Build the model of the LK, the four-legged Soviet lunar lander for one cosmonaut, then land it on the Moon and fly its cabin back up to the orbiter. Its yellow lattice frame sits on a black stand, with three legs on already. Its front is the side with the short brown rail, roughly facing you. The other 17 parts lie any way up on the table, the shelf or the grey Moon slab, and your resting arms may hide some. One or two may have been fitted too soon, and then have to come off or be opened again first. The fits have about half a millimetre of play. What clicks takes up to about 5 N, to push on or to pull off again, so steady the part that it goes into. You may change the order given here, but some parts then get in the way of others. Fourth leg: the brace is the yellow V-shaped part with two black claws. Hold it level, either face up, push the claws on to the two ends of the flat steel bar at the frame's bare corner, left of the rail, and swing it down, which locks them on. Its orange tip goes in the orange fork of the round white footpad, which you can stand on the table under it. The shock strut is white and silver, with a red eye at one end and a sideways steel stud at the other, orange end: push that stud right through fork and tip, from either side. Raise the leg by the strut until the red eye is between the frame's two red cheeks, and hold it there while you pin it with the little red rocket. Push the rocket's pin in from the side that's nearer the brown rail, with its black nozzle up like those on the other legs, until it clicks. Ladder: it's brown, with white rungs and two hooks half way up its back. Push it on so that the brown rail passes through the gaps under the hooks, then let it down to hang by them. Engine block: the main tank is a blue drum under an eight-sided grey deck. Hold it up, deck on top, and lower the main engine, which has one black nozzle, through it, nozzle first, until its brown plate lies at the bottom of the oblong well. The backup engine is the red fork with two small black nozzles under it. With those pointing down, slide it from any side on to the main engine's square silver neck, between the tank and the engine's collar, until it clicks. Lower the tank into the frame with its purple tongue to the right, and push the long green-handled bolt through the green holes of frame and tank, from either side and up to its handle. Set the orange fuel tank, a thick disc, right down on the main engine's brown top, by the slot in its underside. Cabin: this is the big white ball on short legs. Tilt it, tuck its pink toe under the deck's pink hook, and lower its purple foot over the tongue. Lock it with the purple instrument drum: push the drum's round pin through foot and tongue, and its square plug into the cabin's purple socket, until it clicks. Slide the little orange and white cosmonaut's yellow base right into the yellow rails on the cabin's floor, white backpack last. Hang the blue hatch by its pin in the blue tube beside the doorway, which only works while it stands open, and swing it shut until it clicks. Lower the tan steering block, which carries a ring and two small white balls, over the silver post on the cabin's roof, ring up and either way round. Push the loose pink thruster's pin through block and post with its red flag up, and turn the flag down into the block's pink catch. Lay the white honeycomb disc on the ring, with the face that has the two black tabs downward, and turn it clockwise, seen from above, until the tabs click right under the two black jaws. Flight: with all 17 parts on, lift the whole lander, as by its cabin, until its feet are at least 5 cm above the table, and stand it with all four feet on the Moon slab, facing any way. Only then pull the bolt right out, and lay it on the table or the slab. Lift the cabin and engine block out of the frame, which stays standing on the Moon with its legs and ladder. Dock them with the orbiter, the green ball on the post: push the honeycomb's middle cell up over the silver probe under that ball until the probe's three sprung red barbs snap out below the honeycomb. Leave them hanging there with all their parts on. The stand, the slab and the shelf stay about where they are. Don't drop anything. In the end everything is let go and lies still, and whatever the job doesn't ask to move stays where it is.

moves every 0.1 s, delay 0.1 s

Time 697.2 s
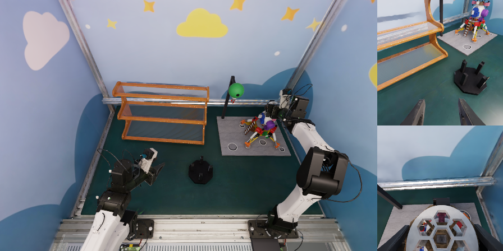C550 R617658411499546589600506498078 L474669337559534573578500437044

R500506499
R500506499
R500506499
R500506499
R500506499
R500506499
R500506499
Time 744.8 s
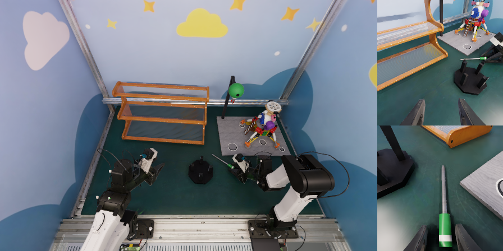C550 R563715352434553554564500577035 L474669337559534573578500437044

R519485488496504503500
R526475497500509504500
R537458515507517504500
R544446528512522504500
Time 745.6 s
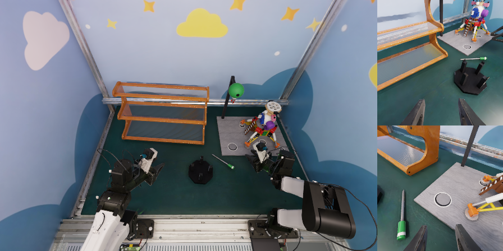C550 R586688366457534584587490549037 L474669337559534573578500437044

R556423549528529512521
R558426548528529514519
R557439546526527515529
R554447544524525515519
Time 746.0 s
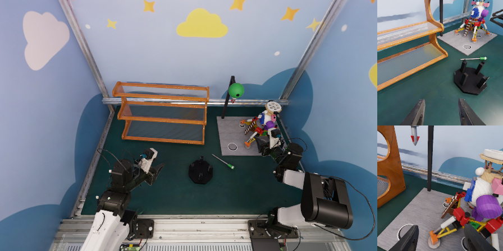C550 R601672381479510597597491522067 L474669337559534573578500437044

R545457538521521513518
R539462533518518511509
R530467529515514508512
R523472528512510506508
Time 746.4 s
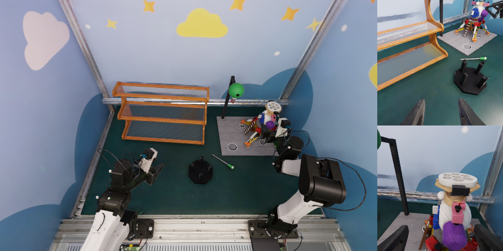C550 R613664393496494600600498504088 L474669337559534573578500437044

R514478525509506504505
R508482522507504503500
R504487514505502502500
R502490508503502502500
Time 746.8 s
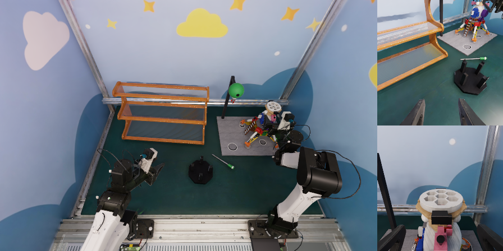C550 R616660400500488599600500500092 L474669337559534573578500437044

R502493504502502502500
R502494503502502502500
R501494503502501502500
R501494503502501502500
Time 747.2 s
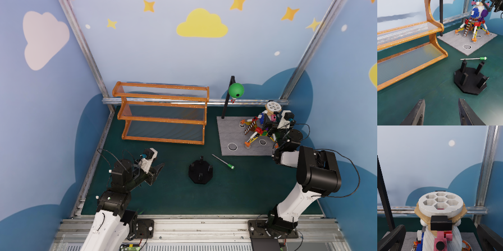C550 R616660400501488599600500499092 L474669337559534573578500437044

R501494503502501502500
R501494503502501502500
R501494503502501502500
R501494503502501502500
R501495503
R501497502
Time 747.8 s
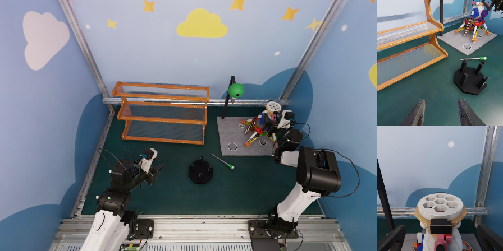C550 R616658401501487599600501499092 L474669337559534573578500437044

hold
hold
hold
R500499506
R499499511
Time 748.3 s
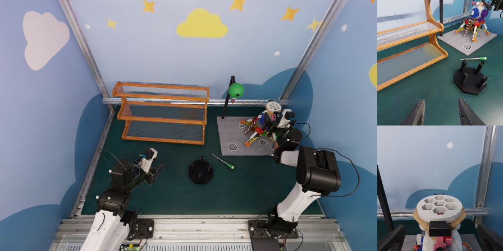C550 R617658401502487599600502498092 L474669337559534573578500437044

R499498515
R499499516
R500501511
R501503510
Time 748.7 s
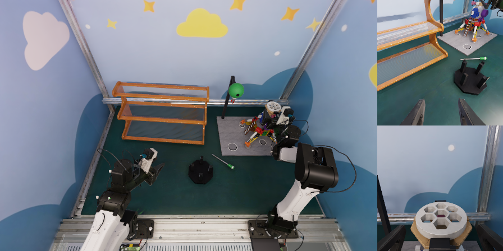C550 R616656406501484599600501499092 L474669337559534573578500437044

R501505509496500501500
R501506511496500501500
R501506508496500501500
R500507507497500501500
